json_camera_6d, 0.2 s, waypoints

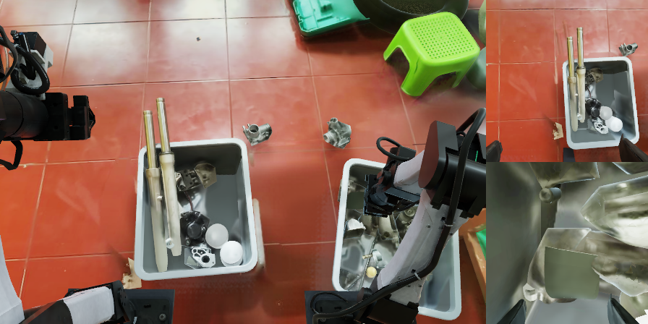R 358 102 1019, 4 22 97, -13 97 -21, 64. L -293 -67 576, 1 -7 100, 100 -2 -1, 92. Camera 1056, 1 -43 -90
{"right": {"position": [0.358, 0.102, 1.019], "rotation": [0.991, 0.115, -0.064, -0.127, 0.968, -0.215], "gripper": 0.064}, "left": {"position": [-0.293, -0.067, 0.576], "rotation": [-0.019, -0.997, -0.072, 1.000, -0.019, -0.008], "gripper": 0.092}}

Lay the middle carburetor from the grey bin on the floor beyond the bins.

{"right": {"position": [0.364, 0.103, 0.998], "rotation": [0.991, -0.131, 0.002, 0.129, 0.969, -0.213], "gripper": 0.065}, "left": {"position": [-0.293, -0.067, 0.576], "rotation": [-0.019, -0.997, -0.074, 1.000, -0.019, -0.008], "gripper": 0.092}}
